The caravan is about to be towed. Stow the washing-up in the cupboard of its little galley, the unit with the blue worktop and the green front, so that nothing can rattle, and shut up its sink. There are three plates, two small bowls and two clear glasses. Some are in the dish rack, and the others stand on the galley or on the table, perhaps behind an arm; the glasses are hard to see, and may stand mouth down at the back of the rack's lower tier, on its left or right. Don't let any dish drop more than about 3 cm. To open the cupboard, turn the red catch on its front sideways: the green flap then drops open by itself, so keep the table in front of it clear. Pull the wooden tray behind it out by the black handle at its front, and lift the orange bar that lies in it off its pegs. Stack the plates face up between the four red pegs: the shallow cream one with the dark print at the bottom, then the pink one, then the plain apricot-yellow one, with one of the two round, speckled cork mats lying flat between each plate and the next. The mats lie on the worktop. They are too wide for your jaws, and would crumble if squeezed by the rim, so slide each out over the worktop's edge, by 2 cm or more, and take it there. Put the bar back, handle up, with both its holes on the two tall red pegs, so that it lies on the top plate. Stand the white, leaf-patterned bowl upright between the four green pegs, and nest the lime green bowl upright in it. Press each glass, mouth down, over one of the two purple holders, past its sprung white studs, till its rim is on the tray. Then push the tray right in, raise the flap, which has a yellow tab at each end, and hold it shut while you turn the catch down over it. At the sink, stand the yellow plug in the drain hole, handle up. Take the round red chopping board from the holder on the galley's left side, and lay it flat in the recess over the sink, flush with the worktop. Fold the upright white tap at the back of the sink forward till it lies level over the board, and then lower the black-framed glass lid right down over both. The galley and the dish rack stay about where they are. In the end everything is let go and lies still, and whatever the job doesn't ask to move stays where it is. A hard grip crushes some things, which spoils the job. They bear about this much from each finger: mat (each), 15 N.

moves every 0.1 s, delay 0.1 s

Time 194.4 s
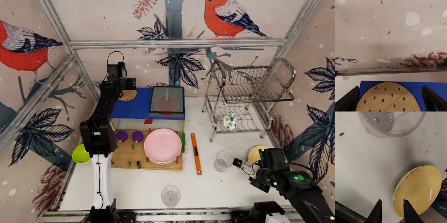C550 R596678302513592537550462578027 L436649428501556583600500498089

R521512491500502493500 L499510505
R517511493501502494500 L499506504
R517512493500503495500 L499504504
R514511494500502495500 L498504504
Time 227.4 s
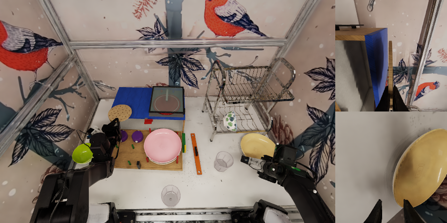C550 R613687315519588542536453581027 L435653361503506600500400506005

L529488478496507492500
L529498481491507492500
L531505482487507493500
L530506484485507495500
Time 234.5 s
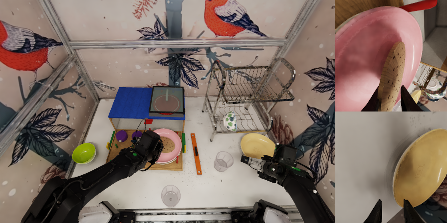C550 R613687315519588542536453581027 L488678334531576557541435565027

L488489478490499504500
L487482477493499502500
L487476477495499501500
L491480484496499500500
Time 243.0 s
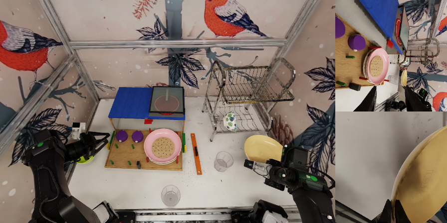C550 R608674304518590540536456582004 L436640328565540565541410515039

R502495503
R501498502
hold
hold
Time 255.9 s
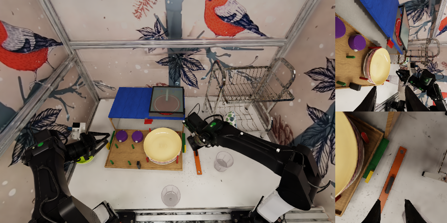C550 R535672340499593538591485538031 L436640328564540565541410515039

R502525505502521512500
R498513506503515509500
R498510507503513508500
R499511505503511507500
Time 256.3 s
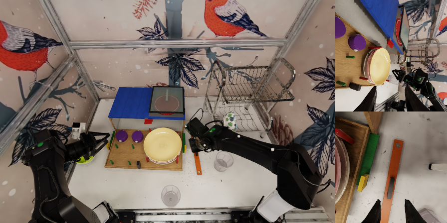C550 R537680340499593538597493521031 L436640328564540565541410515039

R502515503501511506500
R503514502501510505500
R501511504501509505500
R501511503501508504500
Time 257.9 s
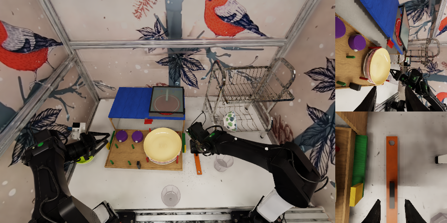C550 R538687340498592539600501504031 L436640328564540565541410515039

hold
hold
R501508500
R500515500
R500514500
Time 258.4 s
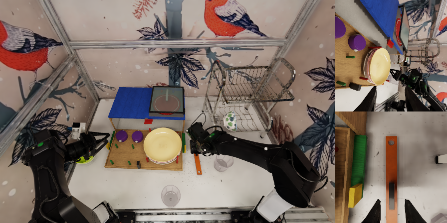C550 R538688340498592540600500504031 L436640328564540565541410515039

R498513501
R497510502
R497510502
R498508501
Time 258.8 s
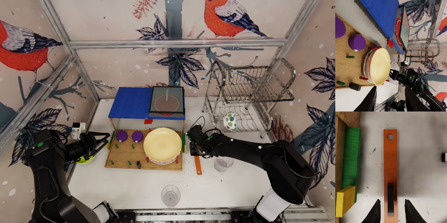C550 R538694339499592539600500504031 L436640328564540565541410515039

R497506501
R497505502
R497507501
R498509500
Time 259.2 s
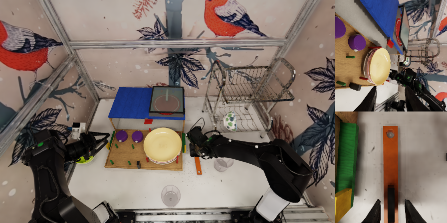C550 R538696340499592539600500504031 L436640328564540565541410515039

R498509500
R498505500
R498502501
R498499501
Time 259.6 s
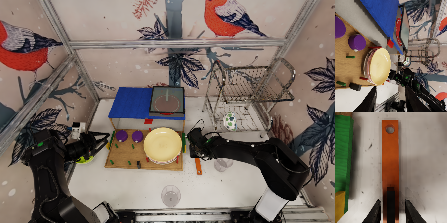C550 R538699339499592539600500503031 L436640328564540565541410515039

R498499501
hold
hold
R499500500500499500492
R499500500500499500492
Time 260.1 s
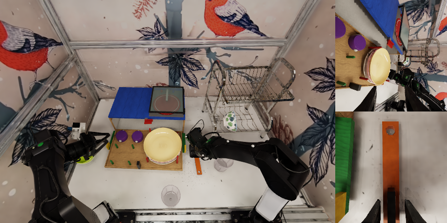C550 R538698340499592540600500503030 L436640328564540565541410515039

R500499500500499500484
R500500500500499500485
R500500500500500500488
R499500500500500500491
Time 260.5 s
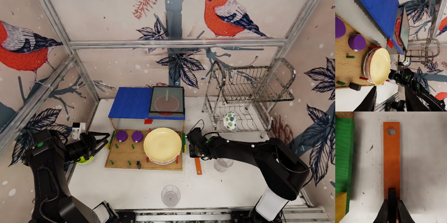C550 R538698340498592540600500503011 L436640328564540565541410515039

R500500499500500500492
R500500500500500500495
R500500500500500500495
R500482500
R500465499
R501448499
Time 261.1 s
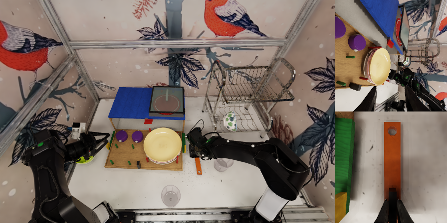C550 R538698340499592539600500503010 L436640328564540565541410515039

R500434501
R499445501
R501465499
R504485495
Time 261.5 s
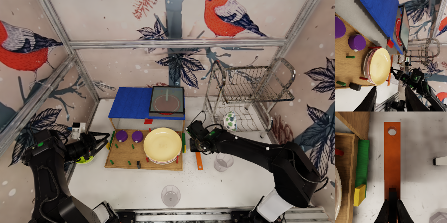C550 R537683341498592540600501503010 L436640328564540565541410515039

R503490496
R500489499
R499488501
R498488502
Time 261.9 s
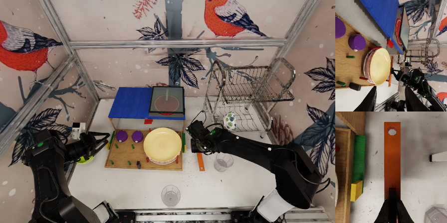C550 R539684339500593538600498503010 L436640328564540565541410515039

R497488503502500502491
R497490503502500502491
R498494502
hold
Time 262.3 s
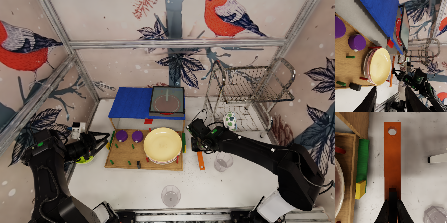C550 R538681340499592539600500503010 L436641328564540565541410515039

hold
hold
R496487488497495500491
R494473476494490500491
R484459470493484499491
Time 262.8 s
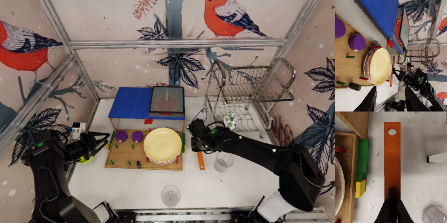C550 R538678338499593538600499505010 L436641328564540565541410515039

R476454468493479498491
R469466475494478496491
R467480480494478494491
R472494486495481494491
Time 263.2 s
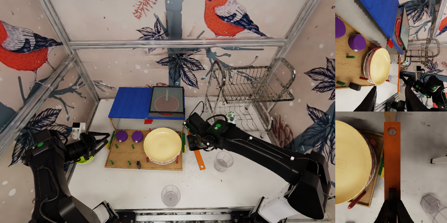C550 R528660332489592538597501524010 L436641328564540565541410515039

R467507492495482494491
R463514494496482494491
R460514496497482496491
R456515497498482498491
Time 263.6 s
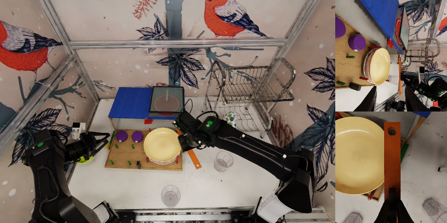C550 R517659331487592536592498540010 L436641328564540565541410515039

R455516499498482500491
R453517501499482501491
R451519504499482502491
R452519505500482502491
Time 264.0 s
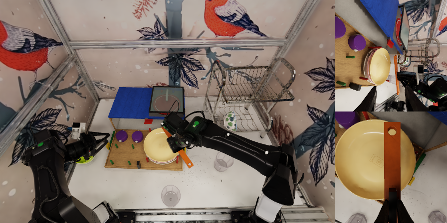C550 R507661332482592534586498552010 L436641328564540565541410515039

R455517506500484502491
R466516511499487502491
R476514514499490502491
R484514516499493501491
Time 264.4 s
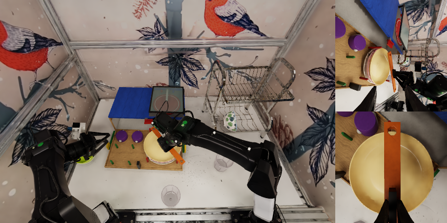C550 R496663334476592532578498562010 L436641328564540565541410515039

R488514513499495501491
R492514514498496500491
R493515512498497500491
R493514512498497500491
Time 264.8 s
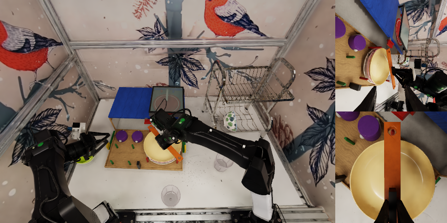C550 R494663338475591532576499565010 L436641328564540565541410515039

R495516511497497500491
R495516511497497500491
R496516511497498500491
R496515508497498499491
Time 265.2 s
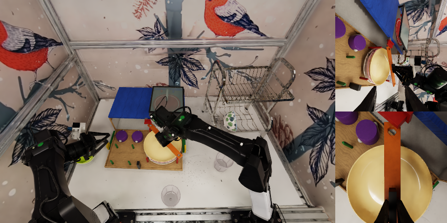C550 R494664341474591532576499565010 L436641328564540565541410515039

R495515505497498499491
R495515502497498499491
R496515501497498499491
R496515501497498499491
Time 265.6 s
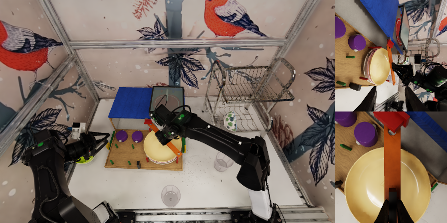C550 R493664342474591532576499565010 L436641328564540565541410515039

R497515501497498499491
R497514501498498499491
R498508501
R498503501
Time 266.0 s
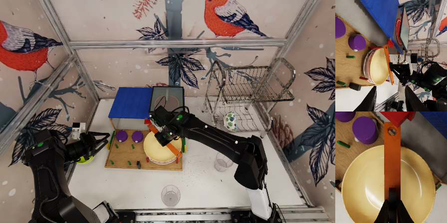C550 R493667342475592530575499566010 L436641328564540565541410515040

hold
hold
hold
hold
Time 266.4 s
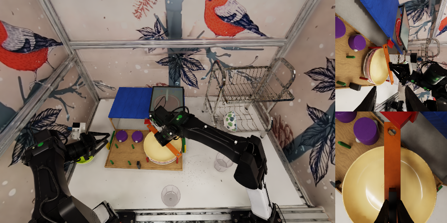C550 R492667343474592530575500567010 L436641328564540565541410515040

R501502499
R502502499
R502502499
R502502499
hold
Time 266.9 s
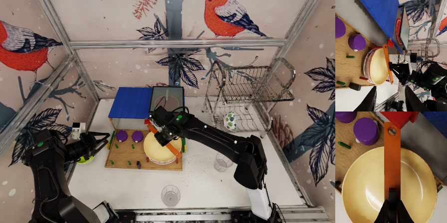C550 R492667343474592530575500567010 L436641328564540565541410515040

hold
hold
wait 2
R500502500500500501491
R499505499500499501491
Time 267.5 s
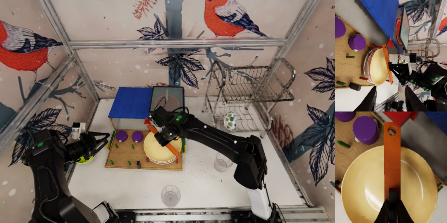C550 R492668342474592530575500567010 L436641328564540565541410515040

R498508499
R497506500
R497506500
R498506500
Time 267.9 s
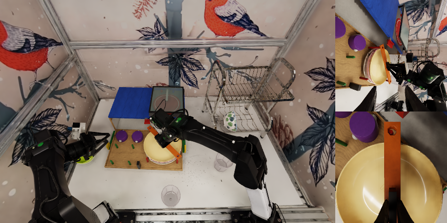C550 R492672342474592529574500567010 L436641328564540565541410515040

R499505500
R499506500
R499504500
R499504500
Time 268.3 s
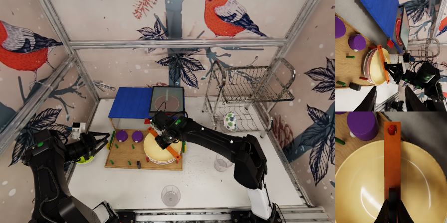C550 R492675342474592529574500567010 L436641328564540565541410515040

R499504501
R499504501
R499504500
R499503500
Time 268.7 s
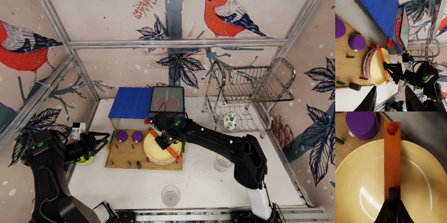C550 R492675342473592529574500567010 L436641328564540565541410515040

R499503501
R499503501
R499503501
R499503500
R499503501
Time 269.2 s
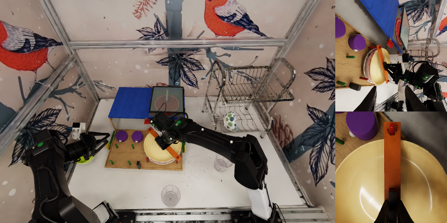C550 R492675342473592529574500567010 L436641328564540565541410515040

R499503501
R499503500
R499504500
R499503500
R499503501
R499503500
R499503500499499500517
R499503500499499500517
R500503500499500500514
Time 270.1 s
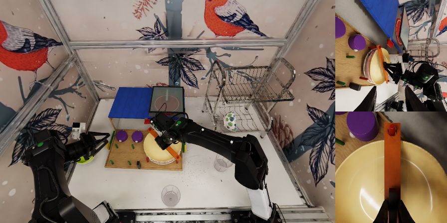C550 R492676343472591530574500567018 L436641328564540565541410515040

R501502499
R502501498
R502499498
R506485493
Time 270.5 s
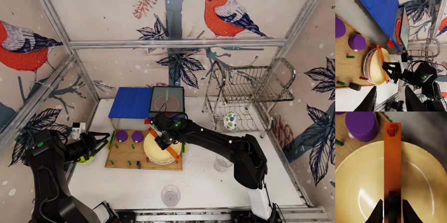C550 R492677343472591530574501567025 L436641328564540565541410515040

R510472489
R517461476501499501540
R520449465504499504540
R522448458507499506540
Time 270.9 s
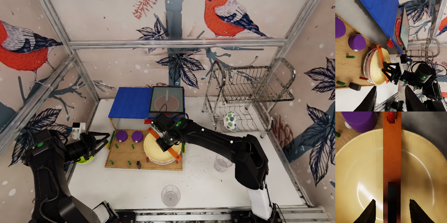C550 R496676339475593527574500568054 L436641328564540565541410515040

R517454454508499507526
R513468456508500506516
R507479473506502505500
R505480475506503505500
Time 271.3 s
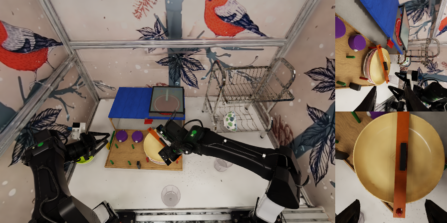C550 R502666324471591529571499571089 L436641328564540565541410515040

R504478473507503506500
R507476462508502506500
R504475472508502507500
R502476474508503508500
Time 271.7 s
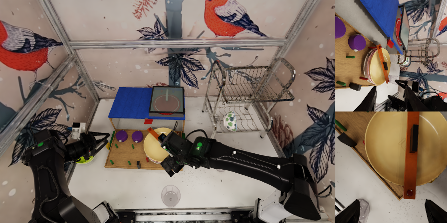C550 R504665313471590531569498572089 L436641328564540565541410515040

R502481473509503508500
R503485463509502507500
R501483473507502507500
R500487477507503509500
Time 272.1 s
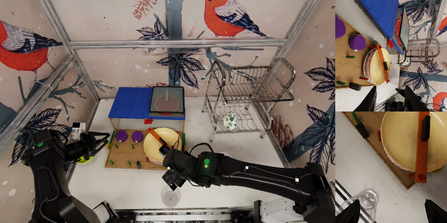C550 R505664302468588535567495574089 L436641328564540565541410515040

R501494476508503511500
R504501468509501511500
R501504465508499513500
R499503472508500516500
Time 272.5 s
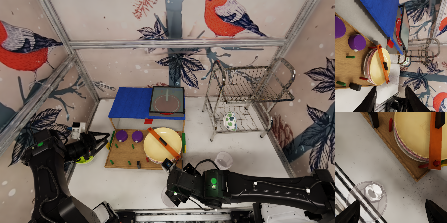C550 R508668291464585538565494576089 L436641328564540565541410515040

R499503479507502516500
R496496488506503515500
R493492491505503515500
R493490493504503515500
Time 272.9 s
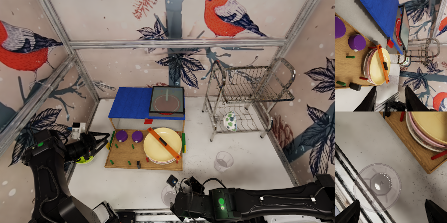C550 R510674282457581540562495578089 L436641328564540565541410515040

R496493491504502513500
R497492492504502512500
R496491494503502511500
R496490495503502511500
